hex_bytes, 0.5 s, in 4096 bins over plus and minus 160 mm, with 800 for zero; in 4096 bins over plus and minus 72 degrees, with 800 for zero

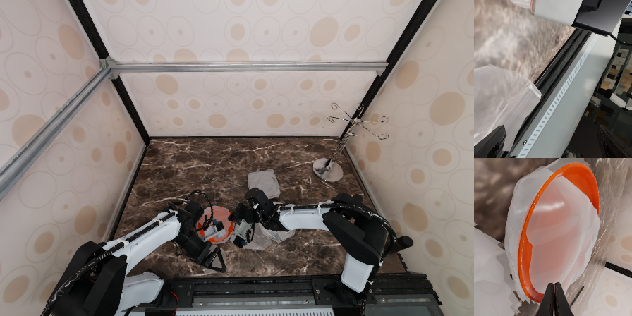R -21 762 309, -74 65 17, -64 -76 14, 0. L -67 715 127, 64 62 -44, 55 -78 -30, 96. Camera 795, 1 77 64, 100 -1 0

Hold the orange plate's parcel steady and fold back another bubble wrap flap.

7EA9DA6B98037F180AFFF96279C61B7FB92B72D565
